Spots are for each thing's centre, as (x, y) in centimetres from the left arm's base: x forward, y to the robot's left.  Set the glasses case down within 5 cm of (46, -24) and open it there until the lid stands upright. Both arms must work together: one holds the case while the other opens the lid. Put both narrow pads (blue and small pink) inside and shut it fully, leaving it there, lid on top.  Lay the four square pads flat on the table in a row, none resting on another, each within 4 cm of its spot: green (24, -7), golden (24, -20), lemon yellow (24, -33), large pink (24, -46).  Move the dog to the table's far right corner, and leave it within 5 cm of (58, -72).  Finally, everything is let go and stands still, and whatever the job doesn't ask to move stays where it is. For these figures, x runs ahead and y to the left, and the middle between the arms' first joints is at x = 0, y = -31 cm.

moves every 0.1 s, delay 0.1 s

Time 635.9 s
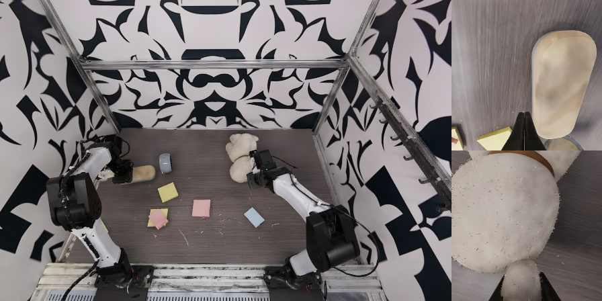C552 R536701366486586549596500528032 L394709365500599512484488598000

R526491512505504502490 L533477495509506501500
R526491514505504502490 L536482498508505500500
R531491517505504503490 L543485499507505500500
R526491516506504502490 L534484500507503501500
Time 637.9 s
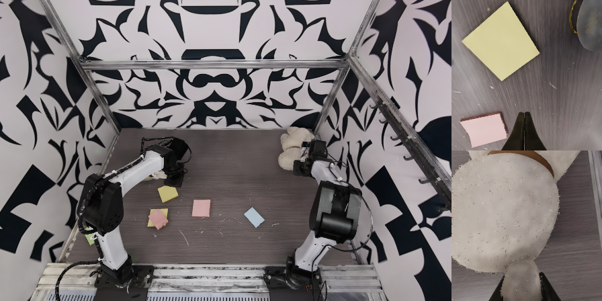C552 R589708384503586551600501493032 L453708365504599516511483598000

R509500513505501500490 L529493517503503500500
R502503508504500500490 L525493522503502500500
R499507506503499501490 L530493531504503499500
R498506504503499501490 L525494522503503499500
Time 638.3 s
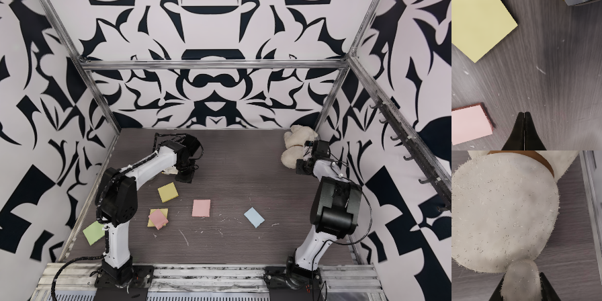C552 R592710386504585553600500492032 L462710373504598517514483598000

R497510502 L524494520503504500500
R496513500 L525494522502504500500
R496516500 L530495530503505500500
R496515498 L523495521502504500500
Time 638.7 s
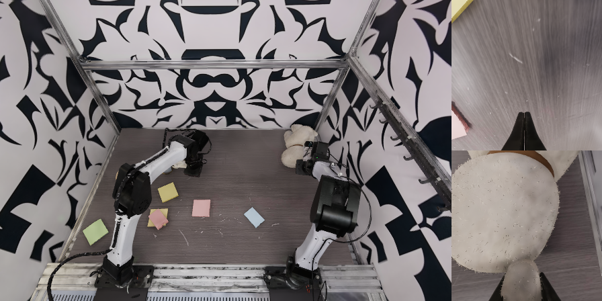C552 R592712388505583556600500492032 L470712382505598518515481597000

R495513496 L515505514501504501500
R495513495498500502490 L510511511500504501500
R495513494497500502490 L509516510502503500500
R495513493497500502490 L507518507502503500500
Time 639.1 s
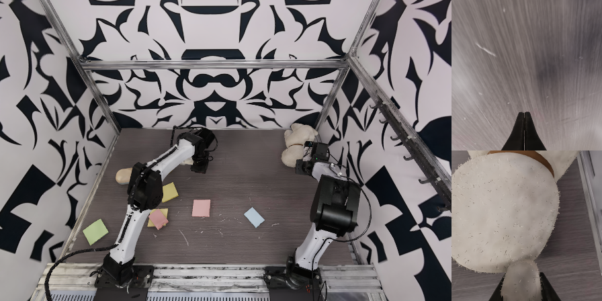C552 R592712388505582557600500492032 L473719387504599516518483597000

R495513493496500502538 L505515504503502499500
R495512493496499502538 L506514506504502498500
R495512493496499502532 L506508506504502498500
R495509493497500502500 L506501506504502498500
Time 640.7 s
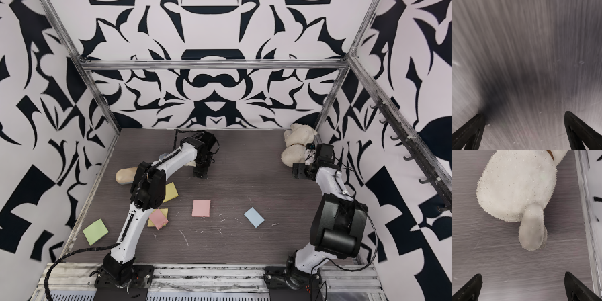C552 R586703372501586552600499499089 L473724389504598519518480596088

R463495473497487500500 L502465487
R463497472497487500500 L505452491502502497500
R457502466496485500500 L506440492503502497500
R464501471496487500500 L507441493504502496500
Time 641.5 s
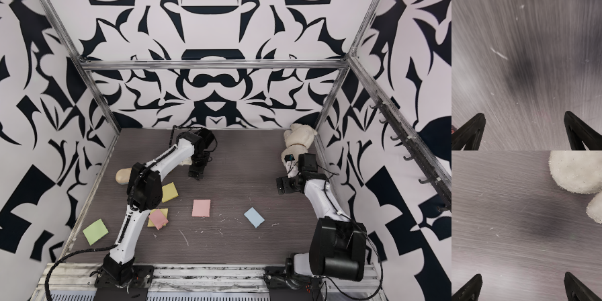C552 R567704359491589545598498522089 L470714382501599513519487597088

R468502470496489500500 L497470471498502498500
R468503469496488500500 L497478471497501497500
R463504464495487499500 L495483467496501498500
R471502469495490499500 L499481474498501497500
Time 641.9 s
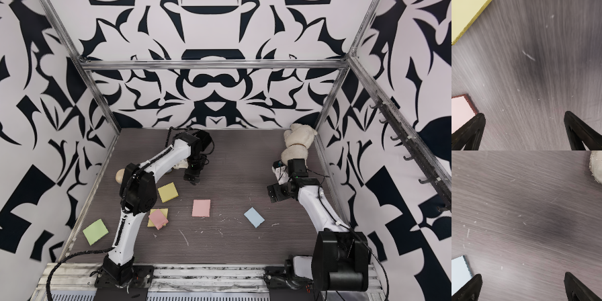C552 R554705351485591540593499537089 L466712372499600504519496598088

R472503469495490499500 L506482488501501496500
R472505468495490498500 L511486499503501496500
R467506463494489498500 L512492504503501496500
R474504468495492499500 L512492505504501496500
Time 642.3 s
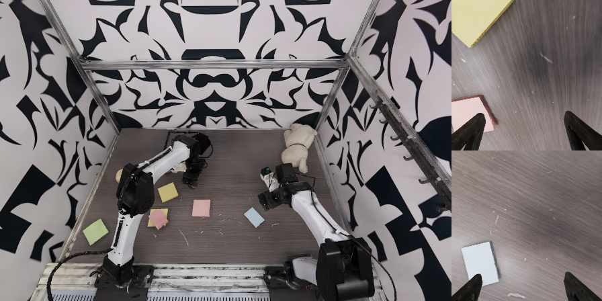C552 R544706343481592534587499550089 L466712370499600502520498598088

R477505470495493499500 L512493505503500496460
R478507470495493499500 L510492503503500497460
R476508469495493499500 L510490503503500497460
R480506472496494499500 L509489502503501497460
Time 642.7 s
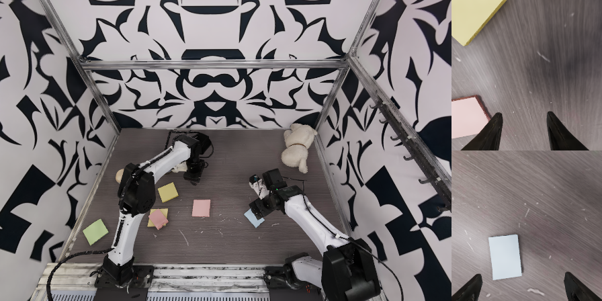C552 R535708336479594528580501559089 L467713371500600502519498598040

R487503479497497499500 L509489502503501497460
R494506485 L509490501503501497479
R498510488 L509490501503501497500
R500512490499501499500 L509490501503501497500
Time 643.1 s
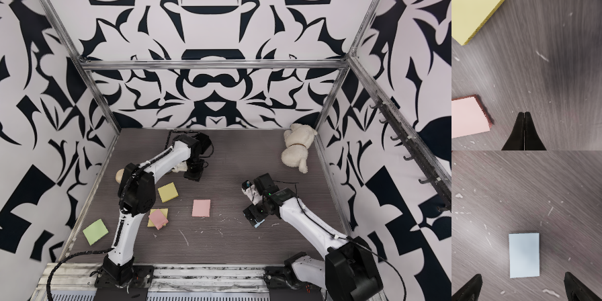C552 R531711332478595524578502562089 L467713371500600503519498598000

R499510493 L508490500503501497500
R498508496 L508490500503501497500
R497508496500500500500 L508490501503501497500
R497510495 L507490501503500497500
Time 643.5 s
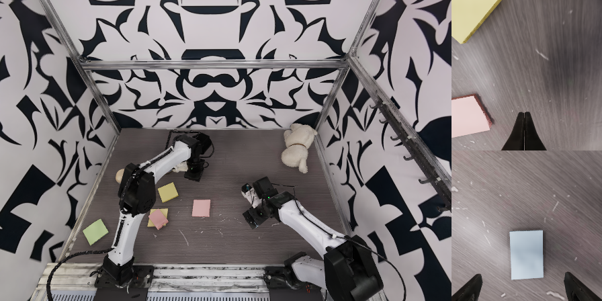C552 R531713331479595524578502562089 L467713371500600503520497598000

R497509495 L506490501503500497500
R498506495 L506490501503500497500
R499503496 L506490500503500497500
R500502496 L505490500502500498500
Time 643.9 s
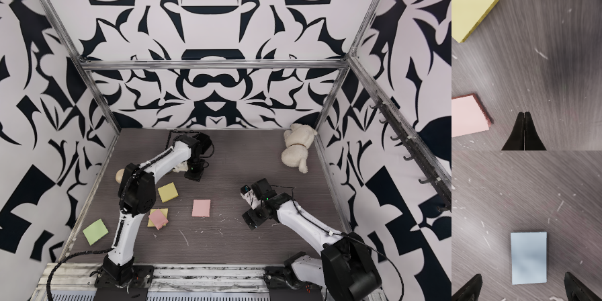C552 R530715331479595524578502563089 L468713371501600503520497598000

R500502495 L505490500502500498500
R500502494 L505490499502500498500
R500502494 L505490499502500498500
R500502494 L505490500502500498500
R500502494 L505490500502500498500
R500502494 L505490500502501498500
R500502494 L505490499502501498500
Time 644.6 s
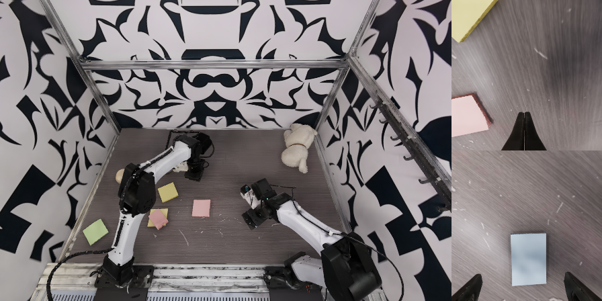C552 R530716331479595524578502563089 L468713371501600503519497598000

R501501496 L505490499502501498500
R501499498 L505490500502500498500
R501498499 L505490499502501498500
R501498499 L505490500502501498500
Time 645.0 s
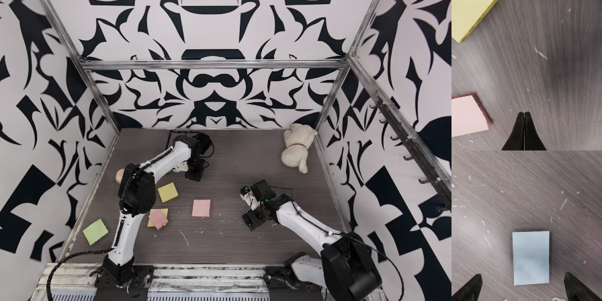C552 R530716330479595523578502562089 L468713371501600503520497598000

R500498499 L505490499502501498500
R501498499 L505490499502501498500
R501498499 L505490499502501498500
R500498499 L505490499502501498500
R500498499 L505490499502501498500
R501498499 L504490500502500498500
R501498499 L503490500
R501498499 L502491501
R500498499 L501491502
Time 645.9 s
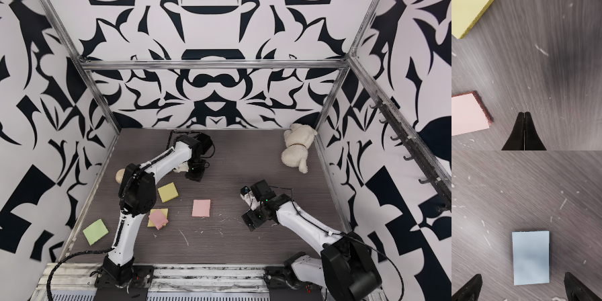C552 R530716330479595524578502562089 L469713371501600503520497598000

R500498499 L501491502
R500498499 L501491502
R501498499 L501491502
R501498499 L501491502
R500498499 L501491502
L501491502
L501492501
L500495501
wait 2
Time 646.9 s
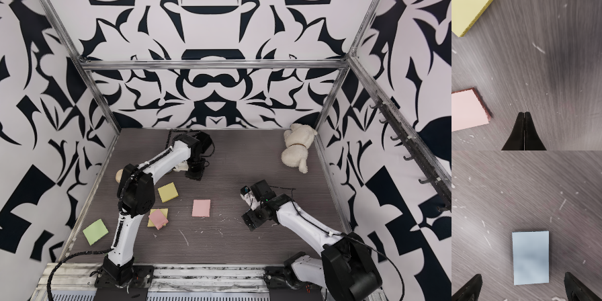C552 R530716330479595524578502562089 L469711371502600505520495598000

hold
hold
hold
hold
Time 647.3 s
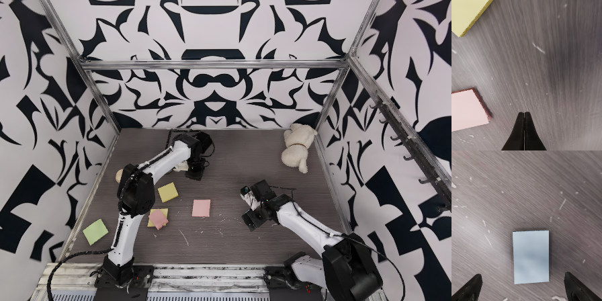C552 R530716330479595524578502562089 L469711371502600505520495598000

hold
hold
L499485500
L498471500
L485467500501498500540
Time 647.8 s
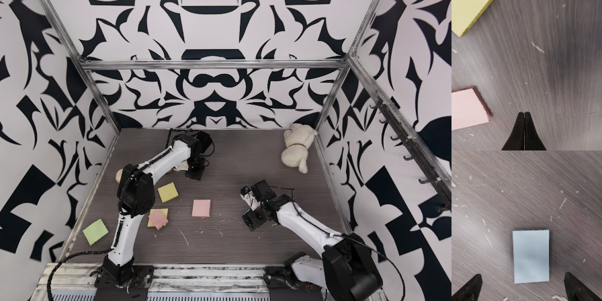C552 R530716330479595523578502562089 L469709372503600506519494598000

L469474497500496501540
L456483493498494503540
L461492495497495503540
L461496497498495503540
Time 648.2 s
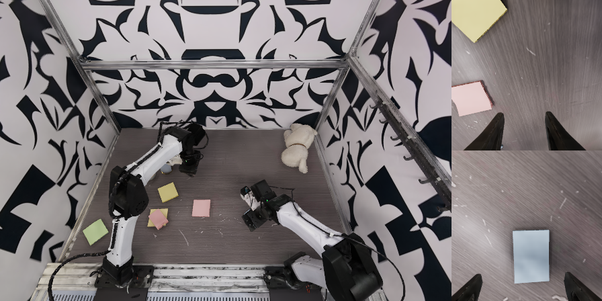C552 R530716330479595523578502562089 L461697373505599510513489599065

L460500497498496503524
L453500497499496503508
L461498500500497502500
L461499503502497502500
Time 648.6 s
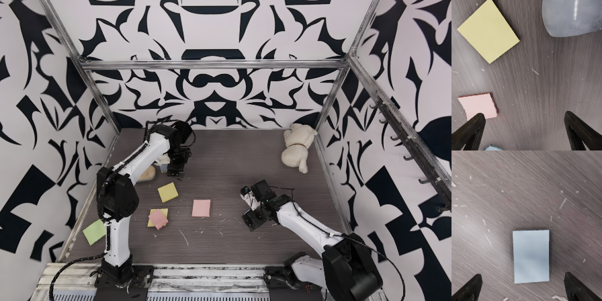C552 R530716330479595523578502562089 L449695372503600509506491599089

L461502503502497502500
L455506502501497502500
L463505504501498502500
L462505505502498502500
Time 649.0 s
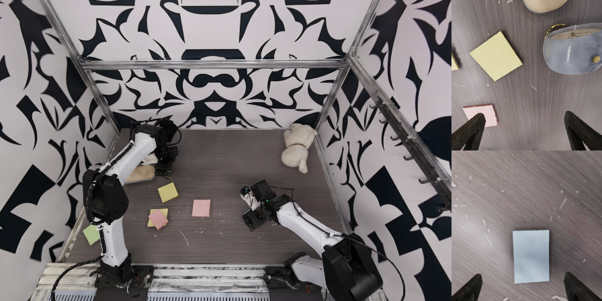C552 R530716330479595523578502562089 L439694372503599510501490599089

L461505504502498502500
L455506503502498502500
L462505504502498502500
L463506504502498502500
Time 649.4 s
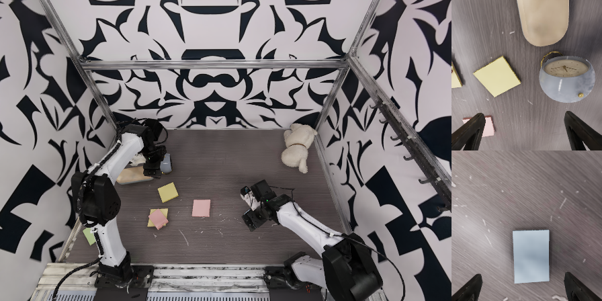C552 R530716330479595523578502562089 L425694373502599513495487599089

L462507503502498501500
L456508503502498501500
L463507503
L464509503502498501500
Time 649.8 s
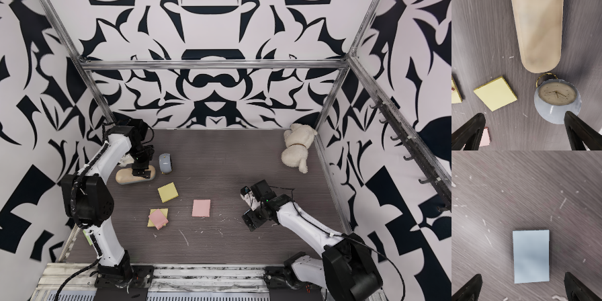C552 R530716330479595523578502562089 L412694374501599515489485598089

L465512503502498501500
L459514502502497501500
L464512503502497501500
L467514506502498501500
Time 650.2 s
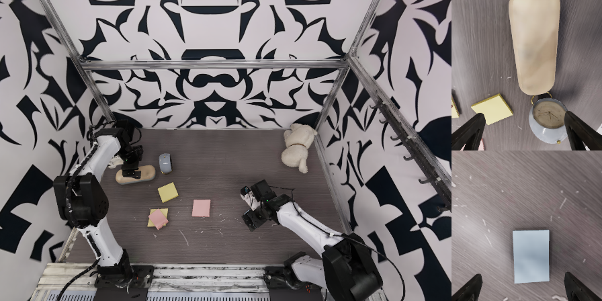C552 R530716330479595523578502562089 L401697375499599516484484597089

L472517508503499501500
L473520508502498500500
L474522506
L480520506
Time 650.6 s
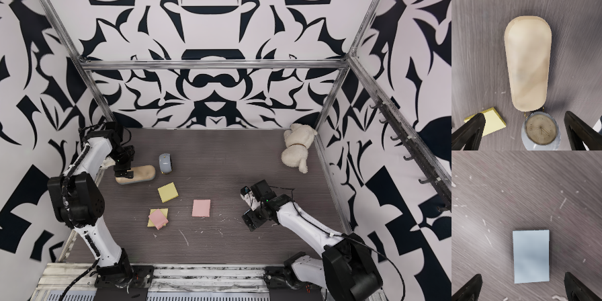C552 R530716330479595523578502562089 L393697376498598521480479596089

L488524507
L493528508497501500500
L495528508
L494527508
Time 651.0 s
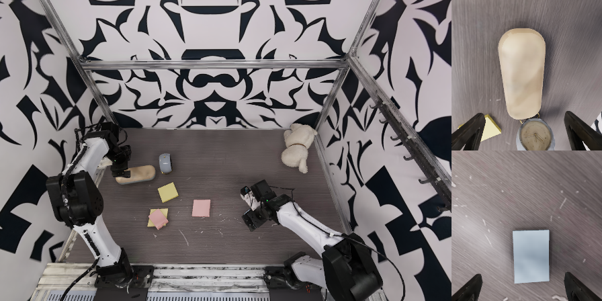C552 R530716330479595523578502562089 L391700378498598521480479596089

L494525507
L494524508
L494524508
L494522507
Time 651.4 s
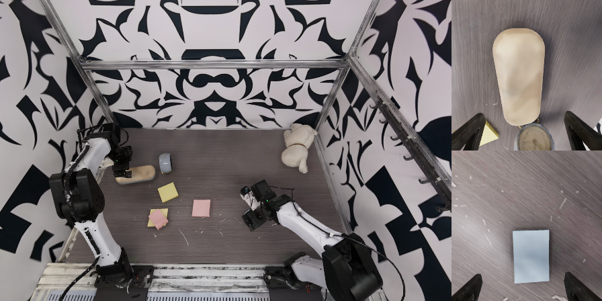C552 R530716330479595523578502562089 L390703380498598521480479596089

L494518506
L494515505
L495514504
L495514504
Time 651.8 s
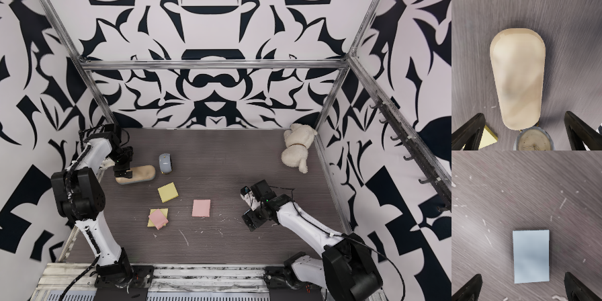C552 R530716330479595523578502562089 L390704380498598521480479596089

L495514503
L495514503
L495514503
L495514503
L495514503
L495514503
L495512502
L497508502
L498502501
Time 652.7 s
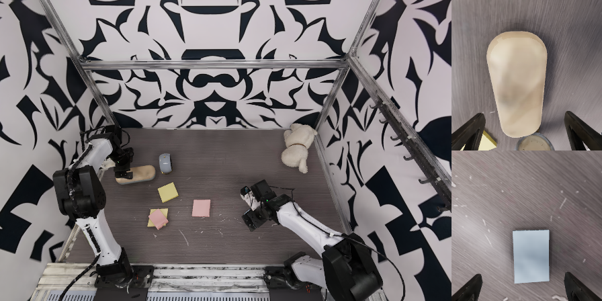C552 R530716330479595523578502562089 L389707381498598519480481596089

hold
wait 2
R502508507500498500500 L503509498
R503515513500497500500 L506518496
R503525512 L506526495
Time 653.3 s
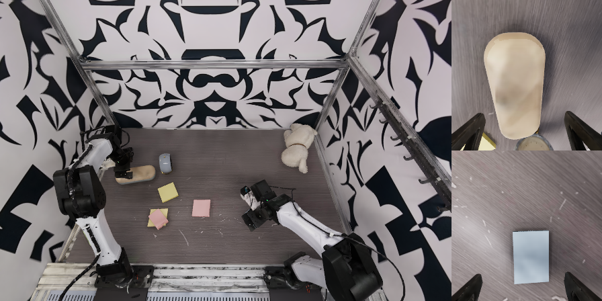C552 R530717331479595524578501563089 L389709381498598520480480596089

R502531507 L505528496
R500529501500497501500 L502525502
R501525497 L502526505
R501519498 L502528503
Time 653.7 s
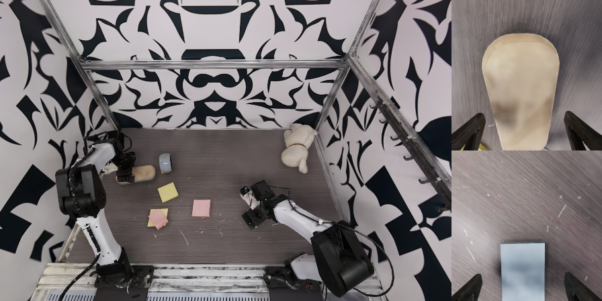C552 R531723334480595525577500564089 L389716381498598520481480596089

R501517498 L503528502
R502515496 L503520500
R502514493497499501500 L503513499
R503512492496499500460 L504508497500499500460
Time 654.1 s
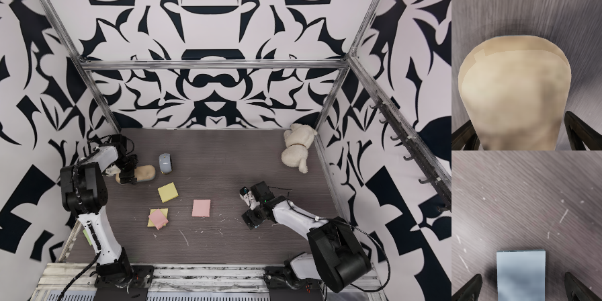C552 R530725335479594527577499564089 L389722382498598520481480596089

R503511492496499500460 L504506496499499500460
R504511491496499500460 L504506495499499500460
R504511491496499500460 L504506494498499500460
R504511491496499500460 L504506494498499500460
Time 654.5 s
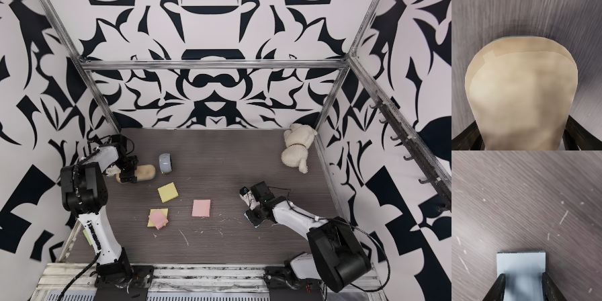C552 R530725335478594527577499564021 L389722382498598520481480596077

R504511491496499500478 L504506494
R504511491496499500500 L504506495
R503510492496499500500 L504506495
R503509492496499499500 L504506495
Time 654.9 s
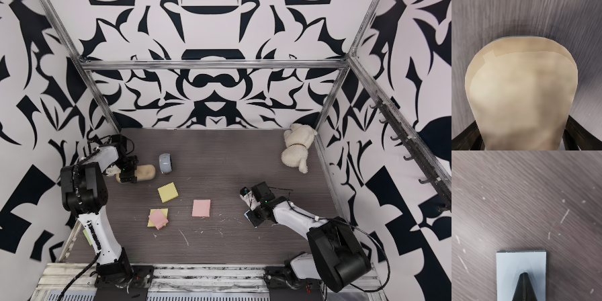C552 R530725335477594526577501564000 L389722382498598520481480596077

R503509493496500499500 L504506495
R501496492497500498500 L504492492
R500482492497500498500 L503477489
R493465489497500498500 L504458478
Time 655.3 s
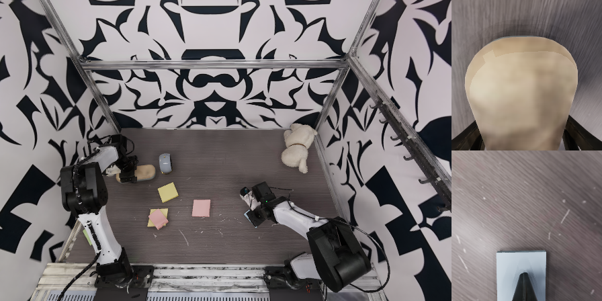C552 R530725335477594526576501564000 L389722382498598520480480596077

R484448489 L505440466
R477459490 L511440460
R481479488498503499500 L515452460
R489500486496504497500 L517472462
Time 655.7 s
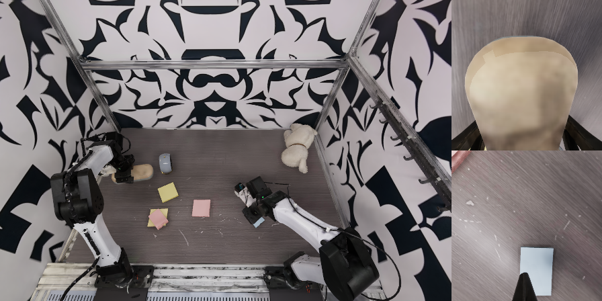C552 R522713332474593525574502568000 L391708373498598521480479596077

R493504490497505497500 L515485468
R495501496499505497500 L508488480
R498499499500504498500 L508487489
R500498502501504498500 L509487495503499501490
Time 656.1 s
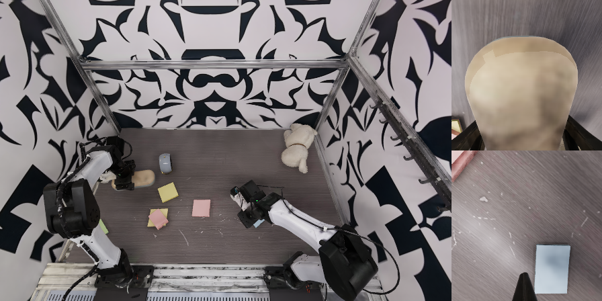C552 R520714329476595522575503566000 L396707365499599517480483596077

R501497502501503498500 L512488495503500501490
R501497502 L510489496503499501490
R500497502 L508488499504499501490
R500497502 L507487500504499502490
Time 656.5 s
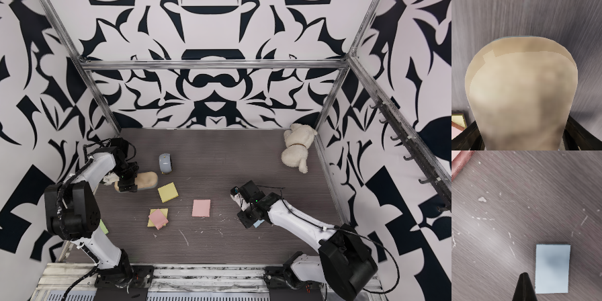C552 R521714329477595522576503565000 L400708363500599516480485597077

R500497502 L507487501505499502490
R500496502 L507487500505500502490
R500496502 L503487501505499502490
R500496502 L500486502504499502490
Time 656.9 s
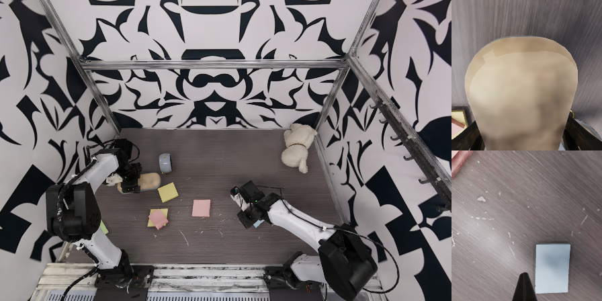C552 R521715329478595522576503565000 L403709362499599516480484597077

R500496503 L498486503504499501490
R500496503 L498486503504500501490
R499496502 L498486503504500501490
R499496502 L498486503504500501490
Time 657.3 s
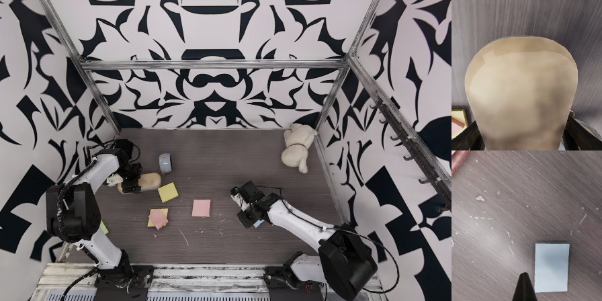C552 R521715329479595522576502565000 L403708362499599516479484597077

R499496502 L498486503504500501490
R499496503 L498486503504500501490
R499496503 L498486503504500501490
R498496503 L498487503504500501490
R498496503 L498489503503500501490
R499496503 L498493502
R499496503 L499496502
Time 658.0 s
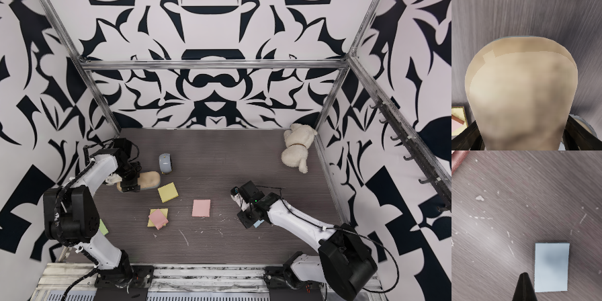C552 R521715329479595522576502565000 L403706362499598519479481596077

R499496502 L499496502
R499496502 L499496502
R499496502 L499496502
R499496502 L499496502
R499496503 L499497501
R499497502
R499498502
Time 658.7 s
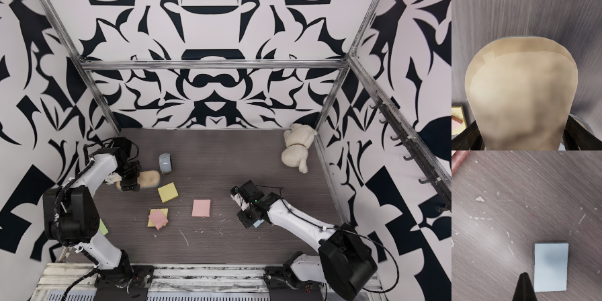C552 R521714329479595523576502564000 L403705363498598520479480596077

hold
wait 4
R508500504500500501540 L514499500500503500490
R517501507500500500540 L529499499500505500490
R521504507500499500540 L542498499500507500490
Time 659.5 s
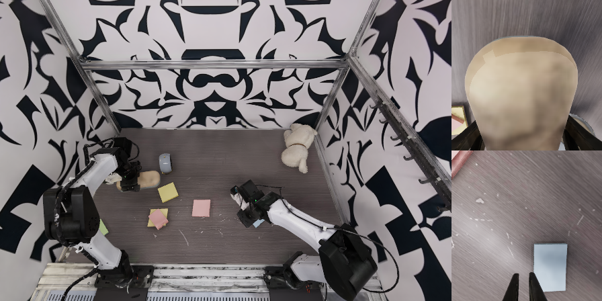C552 R522714331479595524577501563039 L405705363498598519482481596077

R521506505500498501540 L547498498500507500490
R518508501500496501536 L545499497500505500490
R513508498499496502516 L531499498
R507511498500496502500 L531499499500502500490
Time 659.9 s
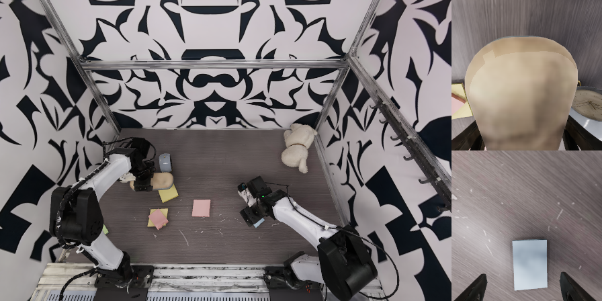C552 R529715333481595524578500562081 L421705362500598519492481598077

R503514498500496502500 L533499499500503500490
R503518497500497502500 L541500499500505500490
R503516498500497502500 L534503499499504500490
R502517498500498502500 L533506499498503500490
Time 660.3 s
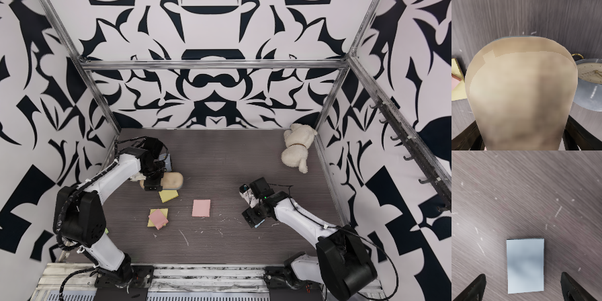C552 R530718333481595524577500563081 L431702362502598522497478598077

R501518499500498502500 L534509500497503501490
R502520498 L540510500497504501490
R502517498 L534511499497503501490
R501514498 L532511504497503501490
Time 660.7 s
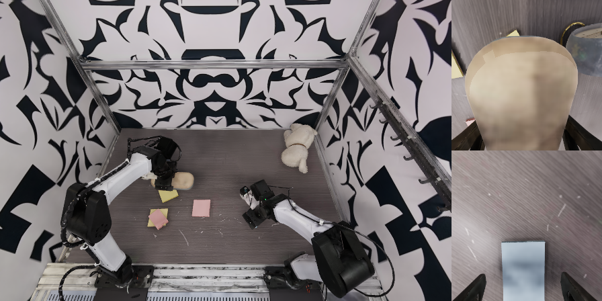C552 R531723333481595524577500563081 L445701362504597522504477597077

R499511498500498503500 L531512509496503502490
R500512497499498502500 L537513515497505502490
R500511496 L531514509497504501490
R501511496 L527515513496504502490
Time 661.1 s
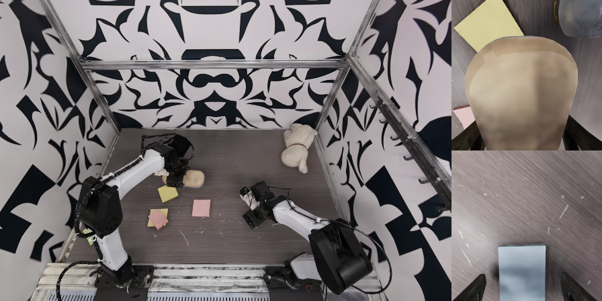C552 R531724334480595525577500564081 L456702366505597523510477597077

R501511495 L524516519496503502490
R501512494 L529517528497504502490
R501511494 L523518519496504502490
R501510494 L520520518495505502490
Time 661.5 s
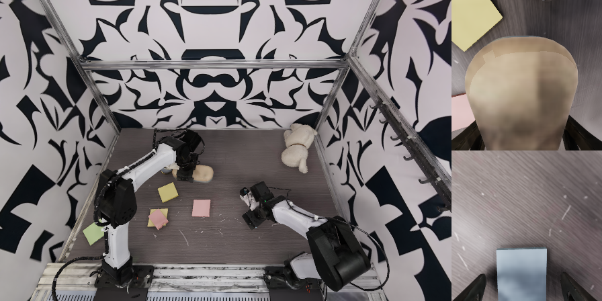C552 R531726334480595525577500564081 L464703375506597523512476596077

R501510495 L519520521495505502490
R501510494 L523521529496506502490
R501510494 L518522519495506502490
R502508494 L512532514494505503490
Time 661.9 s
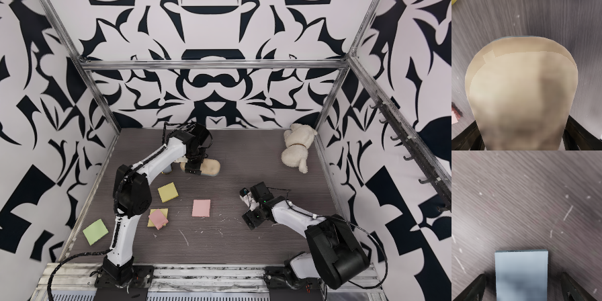C552 R531726334480595525577499564081 L470704384507597524514475596077

R502508493 L508541510493505503490
R502508493 L506546508494504502490
R502508493 L504549503495503502490
R502508493498499501460 L502546499496502501490
